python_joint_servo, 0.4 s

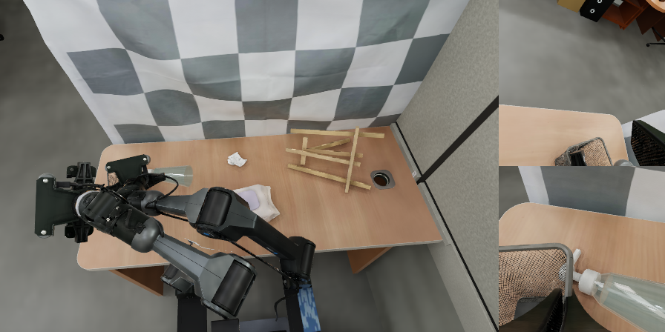R joints 70 129 -98 -53 46 91, 298 311 102, 71 23 -66, 25 -97 -7, 2. L joints 56 46 -53 -1 48 -38, 129 368 304, 43 68 -59, 85 -10 51, 99. Camera -186 -31 913, 52 -1 -85, -6 -100 -3
right.servo_j([1.227, 2.246, -1.707, -0.931, 0.800, 1.586])
right.gripper.move(0.002)
left.servo_j([0.985, 0.795, -0.932, -0.009, 0.845, -0.660])
left.gripper.move(0.099)

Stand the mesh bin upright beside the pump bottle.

right.servo_j([1.230, 2.258, -1.695, -0.950, 0.788, 1.613])
right.gripper.move(0.000)
left.gripper.move(0.100)
